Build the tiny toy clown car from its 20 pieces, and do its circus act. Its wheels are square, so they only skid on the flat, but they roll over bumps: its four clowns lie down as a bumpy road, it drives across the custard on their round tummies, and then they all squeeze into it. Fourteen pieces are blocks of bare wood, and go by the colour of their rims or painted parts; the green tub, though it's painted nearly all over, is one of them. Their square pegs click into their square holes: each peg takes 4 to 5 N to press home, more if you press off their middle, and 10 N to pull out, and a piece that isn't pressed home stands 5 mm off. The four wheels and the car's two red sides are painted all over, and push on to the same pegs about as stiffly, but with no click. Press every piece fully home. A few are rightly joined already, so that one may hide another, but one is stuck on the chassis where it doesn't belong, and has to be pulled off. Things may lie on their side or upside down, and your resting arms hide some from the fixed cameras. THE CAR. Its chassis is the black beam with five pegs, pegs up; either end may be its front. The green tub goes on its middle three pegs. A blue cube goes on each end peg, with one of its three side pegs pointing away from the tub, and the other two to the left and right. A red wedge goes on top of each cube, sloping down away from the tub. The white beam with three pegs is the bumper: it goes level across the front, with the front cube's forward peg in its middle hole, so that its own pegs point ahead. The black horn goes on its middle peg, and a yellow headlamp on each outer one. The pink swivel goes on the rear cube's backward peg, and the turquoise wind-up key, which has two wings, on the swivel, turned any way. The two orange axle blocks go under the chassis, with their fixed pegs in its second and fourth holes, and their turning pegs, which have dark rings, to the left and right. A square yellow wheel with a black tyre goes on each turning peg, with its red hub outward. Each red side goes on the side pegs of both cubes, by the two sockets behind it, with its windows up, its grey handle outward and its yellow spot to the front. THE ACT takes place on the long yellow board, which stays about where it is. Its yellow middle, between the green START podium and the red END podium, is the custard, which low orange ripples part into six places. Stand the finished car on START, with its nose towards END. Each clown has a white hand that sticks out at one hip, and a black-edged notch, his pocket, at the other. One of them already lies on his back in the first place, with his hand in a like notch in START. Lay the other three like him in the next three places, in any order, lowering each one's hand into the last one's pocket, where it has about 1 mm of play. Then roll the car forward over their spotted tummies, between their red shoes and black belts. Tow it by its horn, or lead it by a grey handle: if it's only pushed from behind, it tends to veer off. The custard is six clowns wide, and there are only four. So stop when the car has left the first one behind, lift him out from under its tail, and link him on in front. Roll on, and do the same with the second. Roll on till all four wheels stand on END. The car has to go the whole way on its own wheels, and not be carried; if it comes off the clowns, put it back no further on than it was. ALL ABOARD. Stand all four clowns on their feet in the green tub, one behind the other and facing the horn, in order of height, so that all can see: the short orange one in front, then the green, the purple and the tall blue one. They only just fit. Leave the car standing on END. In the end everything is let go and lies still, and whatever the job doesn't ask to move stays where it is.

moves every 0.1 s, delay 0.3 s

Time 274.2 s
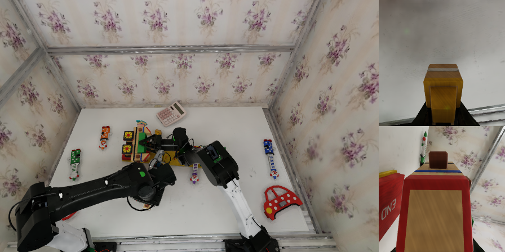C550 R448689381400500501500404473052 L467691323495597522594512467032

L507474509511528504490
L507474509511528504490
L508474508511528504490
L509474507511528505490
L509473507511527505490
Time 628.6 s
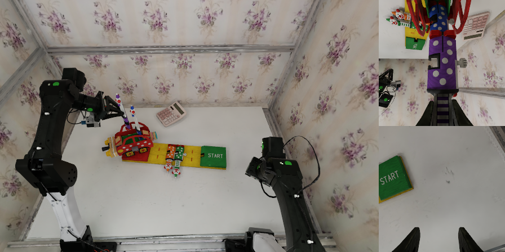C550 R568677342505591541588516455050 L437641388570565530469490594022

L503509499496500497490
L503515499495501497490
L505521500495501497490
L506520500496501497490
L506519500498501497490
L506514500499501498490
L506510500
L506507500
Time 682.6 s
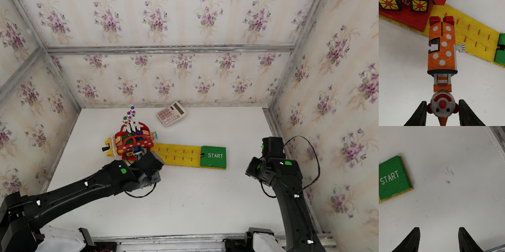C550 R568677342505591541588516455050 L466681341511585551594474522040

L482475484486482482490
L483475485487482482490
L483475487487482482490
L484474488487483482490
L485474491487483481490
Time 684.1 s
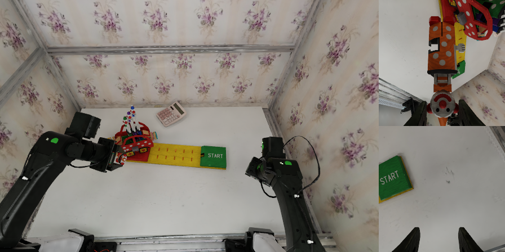C550 R568677342505591541588516455050 L443653344542585533523455586040

L494473508488486477490
L494473509488486477490
L494473510488486477490
L494473513488486477490
L494472515488486476490
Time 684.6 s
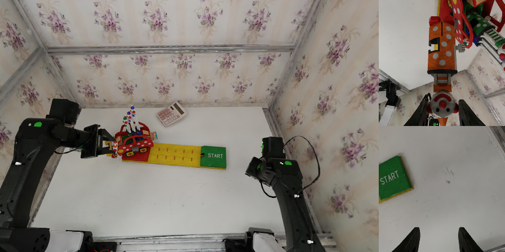C550 R568677342505591541588516455050 L436644351553577534493463593040

L496477522489488479490
L498481528490491482490
L501485528492494485490
L503491527494497488490
L505495522495499491490
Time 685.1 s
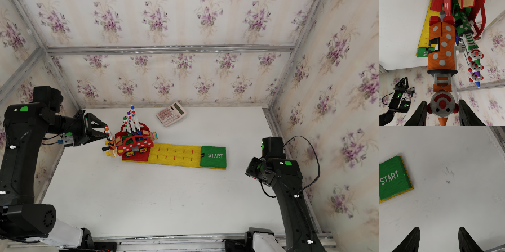C550 R568677342505591541588516455050 L430636362562568539468477592040

L506495518497500493490
L507496511497501495490
L507497508498501495490
L507497506498501495490
L507498506498501495490
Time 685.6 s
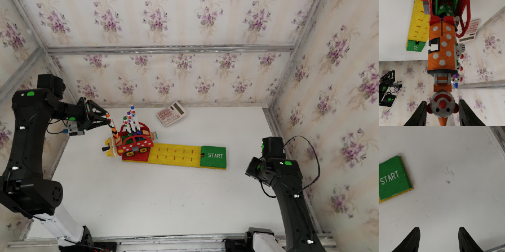C550 R568677342505591541588516455050 L428635375565565539462484591040

L507498506498501496490
L507497503498501496490
L508497502498502496490
L508498502498502496490
L508499503498502496490
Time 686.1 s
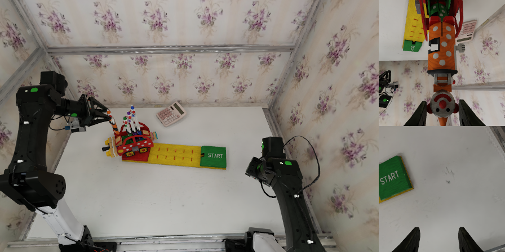C550 R568677342505591541588516455050 L427636381565565539461484591040

L508499501498502496490
L508498498498502496490
L509496496498502496490
L509496495498502496490
L509496495498502496490
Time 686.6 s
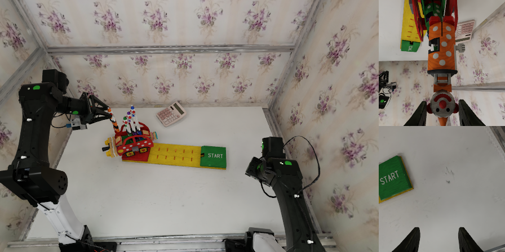C550 R568677342505591541588516455050 L427637383565565539461484591040

L509497495498502496490
L509497495498502496490
L509497495498502496490
L509497495498502496490
L509497495498502496490
L507498495498501496490
L505498496499501497490
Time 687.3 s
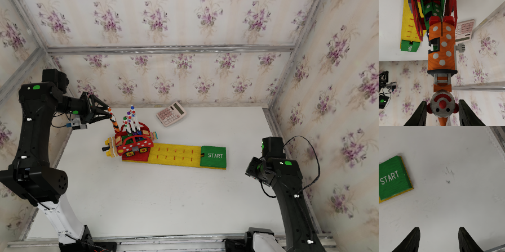C550 R568677342505591541588516455050 L428636383565565539461484591040

L502499497
L501499498
L501500498
L501500498
L501500498
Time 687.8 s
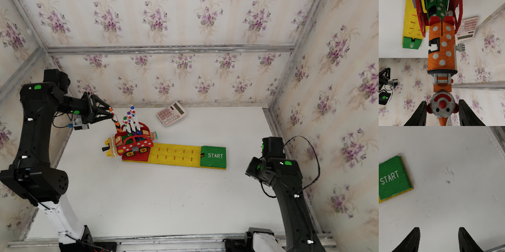C550 R568677342505591541588516455050 L429636383567564538462486591040

L501500498
L501500498
L501500498
L500500498
L500500498
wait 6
L500498499
L500498499
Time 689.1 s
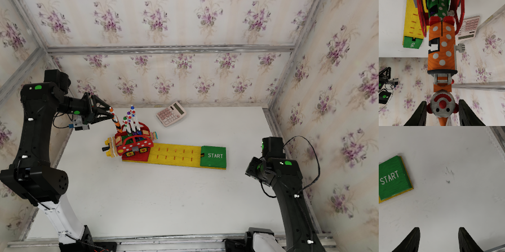C550 R568677342505591541588516455050 L429636382568563537462487592040

L498504500499500500490
L497510502498501500490
L499516504496502500490
L503521505496504499490
L503526508494504499490
L502531510494504499490
L502531512495504500490
L502528510496504500490
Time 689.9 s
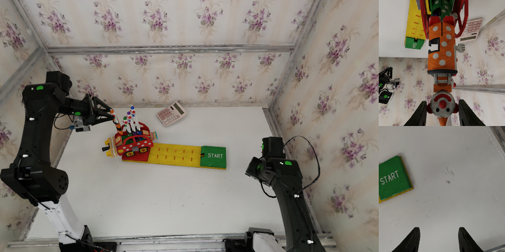C550 R568677342505591541588516455050 L430639382569564534463490592040

L502521510498504500490
L501518510499503500490
L501517510
L501517509
L501516509
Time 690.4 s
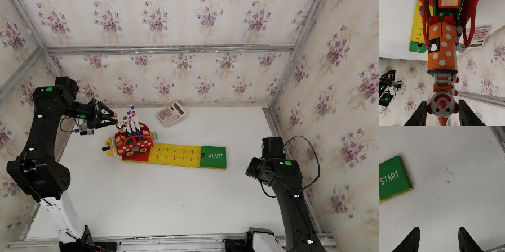C550 R568677342505591541588516455050 L430647384570565528466497594040

L501515509499502500490
L502515509
L502514509
L501512508
L501510506
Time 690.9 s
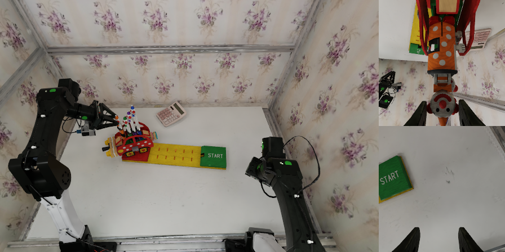C550 R568677342505591541588516455050 L430650385571565527467498594040

L500509506
L500509505
L500509505
L500509505
L500509505
L500509505
L500508505
L500505503
L501502502
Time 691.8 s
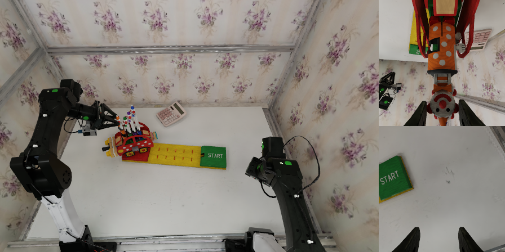C550 R568677342505591541588516455050 L431652386571565526467498595040

hold
hold
hold
hold
hold
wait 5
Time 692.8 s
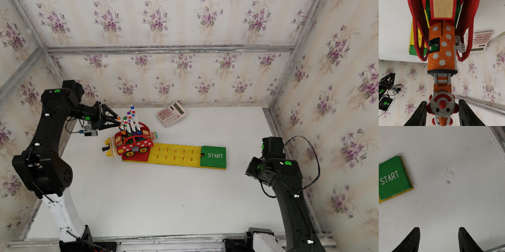C550 R568677342505591541588516455050 L431654387571566525468498595040

L500501499502501500490
L500502498503501501490
L501502498
L500498497
L500493497503500501490
L500493497
L500493496
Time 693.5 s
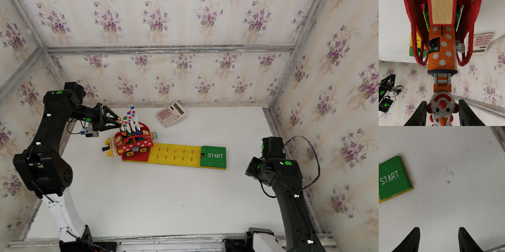C550 R568677342505591541588516455050 L431656388571566524469498595040

L500493495
L500493495
L500493496
L500493495
L500493495
L500493495
L500492495
L499492495
L500492496
L500492496
L499492496
L499492496
L499492496
L500492496
L499492496
L499493496
L499494496
L499494496
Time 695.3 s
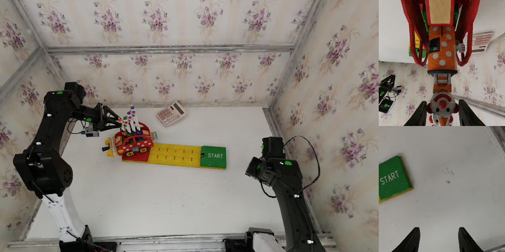C550 R568677342505591541588516455050 L431656388571566525469498595040

L499494496
L499494496
L498495497
L497494497502499501490
L497495497
L497496497
L498497498
L498498499
L498499499
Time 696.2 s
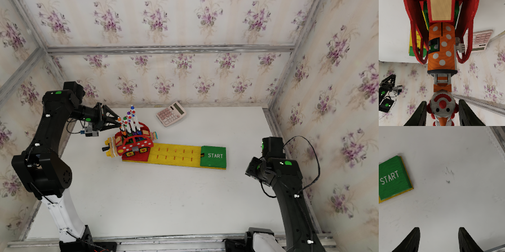C550 R568677342505591541588516455050 L431655387571565526469496595040

L498498499
L498498499
L499498499
L498498499
L498498499
L498498500
L498498499
L498498499
L498498499
L498498499
L498498499
L499498500
L498499500
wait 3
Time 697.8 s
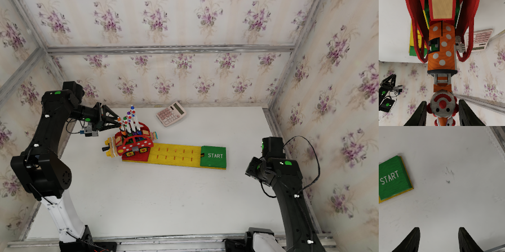C550 R568677342505591541588516455050 L431654386571565526469495595040

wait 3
L498500500
L497500500
L498502501
L498504501499499500490
L499505502498500499490
L499506502
L499507503498500499490
L500509503497500499490
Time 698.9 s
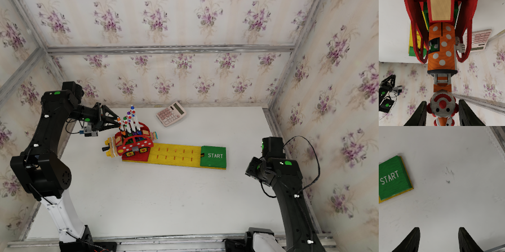C550 R568677342505591541588516455050 L431655387571565526469495595040

L500511504496500499490
L500512504496500499490
L500514505495500499490
L500516506495500499490
L500516506495500499490
L500515505495500499490
L500514505495500499490
L500513505496500499490
L502515503497500499490
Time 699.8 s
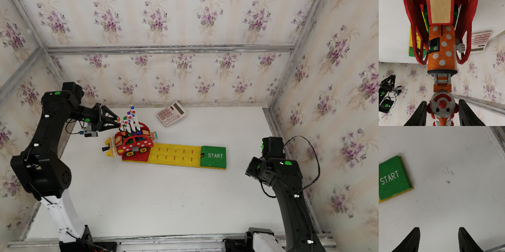C550 R568677342505591541588516455050 L430656387571565526469496595040

L504517502
L504515502
L504509502500500500490
L504506501
L503507500
L502506501
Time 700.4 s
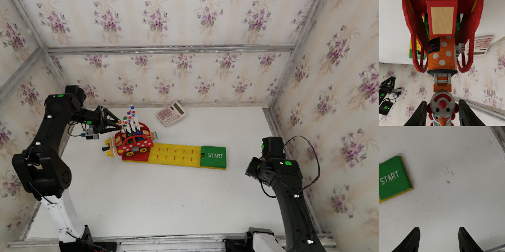C550 R568677342505591541588516455050 L430660387571566525469497595040

L502504502
L502504502
L502504502
L502504502
L502504502
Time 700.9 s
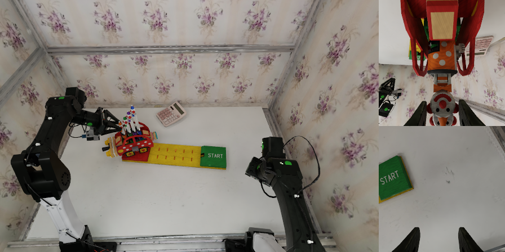C550 R568677342505591541588516455050 L430661387571566526469497595040

L502504502
L502504502
L502504502
L502503502
L502503502
L502503501
